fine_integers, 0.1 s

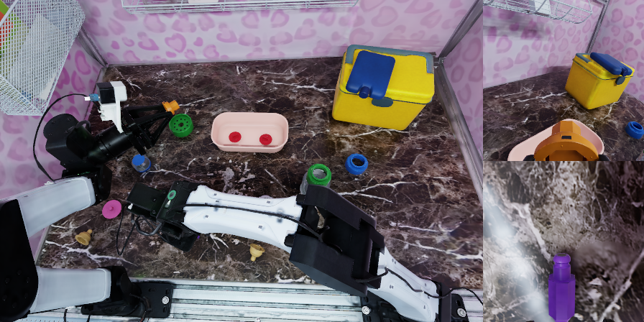R 155 181 37, 10 21 -97, 92 -38 1, 39. L 359 213 225, 62 -79 -1, -75 -59 28, 36. Camera -4 -8 699, 46 9 -88, 4 -100 -8
15538,18142,3678,-24965,-16655,-3051,3850,35872,21306,22531,17146,-5498,14739,3585

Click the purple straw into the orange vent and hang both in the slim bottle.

15508,18413,2210,-24841,-16599,-2969,3878,35870,21305,22529,17167,-5475,14747,0
